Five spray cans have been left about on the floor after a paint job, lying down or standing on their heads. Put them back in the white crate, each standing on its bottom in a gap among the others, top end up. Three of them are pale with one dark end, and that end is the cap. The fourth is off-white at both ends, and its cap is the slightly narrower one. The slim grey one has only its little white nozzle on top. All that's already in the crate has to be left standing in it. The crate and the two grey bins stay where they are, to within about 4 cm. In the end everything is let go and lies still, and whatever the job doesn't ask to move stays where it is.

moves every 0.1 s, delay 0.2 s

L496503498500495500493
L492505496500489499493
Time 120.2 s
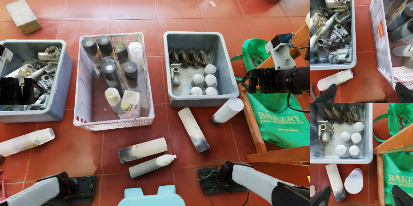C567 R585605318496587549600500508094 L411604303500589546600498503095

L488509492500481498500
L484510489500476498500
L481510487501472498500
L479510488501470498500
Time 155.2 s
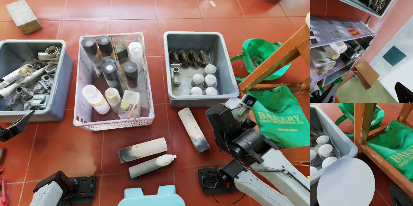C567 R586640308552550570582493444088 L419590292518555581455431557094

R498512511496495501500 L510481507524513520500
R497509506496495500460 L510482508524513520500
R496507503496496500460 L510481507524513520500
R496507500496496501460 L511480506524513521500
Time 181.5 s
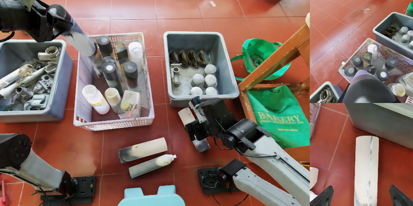C567 R547658296478591535590505543087 L443576344547558566574515434046

R514514488493502493500 L496493508506499502490
R511509491495502494500 L496493508505499502490
R510508492495502495500 L497494508505499502490
R509508491495502495500 L497494507505499501490
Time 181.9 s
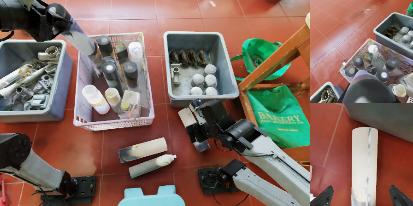C567 R549661294482593532591503542087 L443576344547558567574516435046

R509507492496502496500 L497494507504499501490
R509507492496502496500 L497494507504499501490
R509507492496502496500 L497494506504499501490
R508507492496501496500 L497495506504499501490
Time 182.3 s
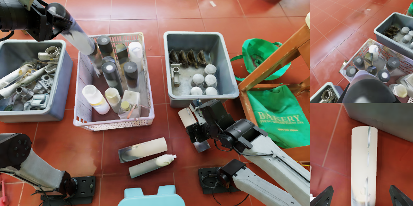C567 R549661294482593532591503542087 L443576344546558567574516435046

R508507492496501496500 L497495506504499501490
R509507492496502496500 L497495506504499501490
R509507492496501496500 L497495506504499501490
R508507492496501496500 L497495506504499501490
R508507492496501496500 L497496505504499501490
R508507492496501496500 L497497504
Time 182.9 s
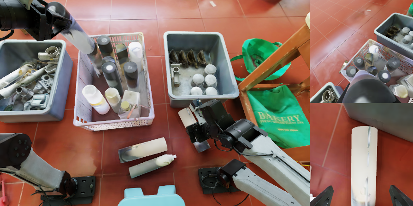C567 R549661294482593532591503542087 L443575345546557568574517435046

R508507492496501496500 L498497501
R508507492496501496500 L499492498
R508507492496501496500 L500492498
R509507492496501496500 L500492497
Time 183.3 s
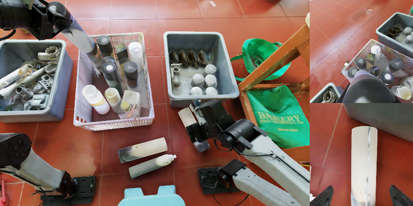C567 R549661294482593532591503542087 L442577346545557569575518436046

R509507492496501496500 L500492497
R508507492496501496500 L500492497
R507506493497501496500 L500492497
R507506494497501496500 L500492497
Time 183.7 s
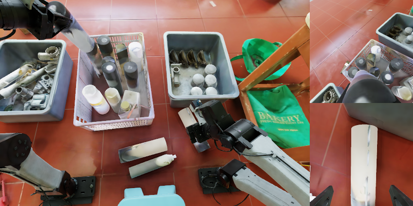C567 R550661293483593531591503542087 L442577346545557569575518436046

R507506494497501497500 L500493497
R507506494497502497500 L500493497
R506505494497501497500 L500493497
R505505494497501497500 L500493497
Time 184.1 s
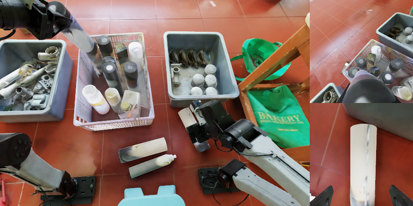C567 R550661293484594531591502542087 L442577347545557569575518436046

R506505494497501497500 L500494496
R506505494497501497500 L500494496
R505519498496502497500 L499505494497499500490
R504534503496502497500 L498516492492498499490
R503535504496502497500 L498519492491497498490
R501530506 L499529498488497499490
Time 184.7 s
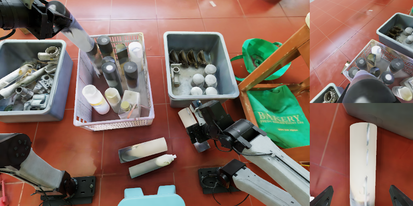C567 R550664293485594530591502541087 L442577347545557569575518436046

R497521509 L501536503486498499490
R498521508 L502539507486498500490
R499520506 L503550511483499500490
R499516505 L504561514481499500490
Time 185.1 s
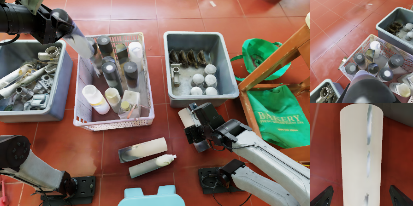C567 R550675294487595527592501540087 L441582346543562565576514436046

R499513504 L504563513481499500490
R500509502501500500460 L506562511483499500490
R501506500500500499460 L507556511486500500490
R502504499499500499460 L508551510489500499490
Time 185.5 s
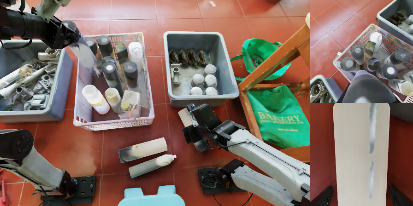C567 R550679295486595528592501540069 L440598350542572556577506436046

R503504498499500499460 L507553510490500499490
R503504498499500499460 L507556508490500499490
R502504498499500499460 L507551507491499499490
R502504498499500499460 L507549505493500499490
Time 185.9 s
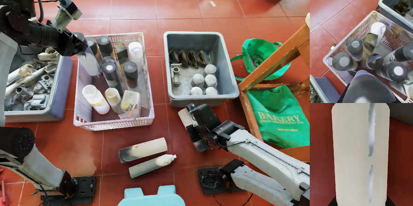C567 R550679296486595529592501540046 L441612353541576550576501436046

R503504498 L507549503495500499490
R502490496 L507549501496500499490
R501476494501500500490 L507542499497500499490
R498462491500501502490 L507524500
